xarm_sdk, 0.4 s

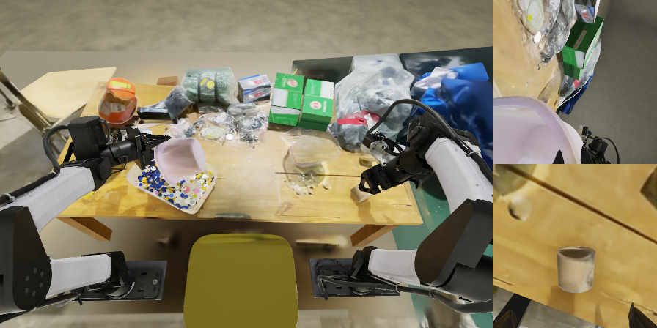R 236 -379 108, 19 8 -98, 39 -92 0, 80. L 338 205 170, 57 -77 -30, 41 -6 91, 10. Camera -83 -3 714, 53 -2 -85, -2 -100 2
right.set_servo_cartesian([236.3, -378.7, 108.1, -179.8, -11.7, 22.8])
right.set_gripper_position(742)
left.set_servo_cartesian([338.0, 204.6, 169.5, 108.4, 16.0, 41.7])
left.set_gripper_position(92)

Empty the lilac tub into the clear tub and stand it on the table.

right.set_servo_cartesian([236.4, -378.7, 108.2, -179.8, -11.6, 22.8])
right.set_gripper_position(734)
left.set_servo_cartesian([329.8, 218.4, 167.6, 98.7, 25.8, 35.8])
left.set_gripper_position(0)
